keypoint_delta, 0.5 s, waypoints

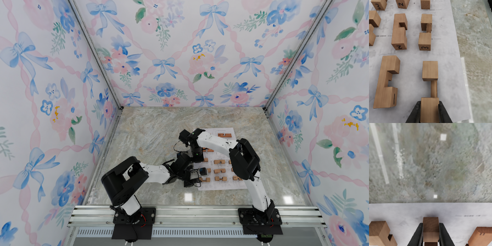R 83 853 412, 12 99 2, -5 -2 100, 18. L 88 852 292, 75 66 1, 1 0 -100, 18. Camera 879, 0 78 63, 100 -1 0

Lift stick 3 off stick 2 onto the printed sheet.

R504508496511497497511499488 L501512501496502503498502494
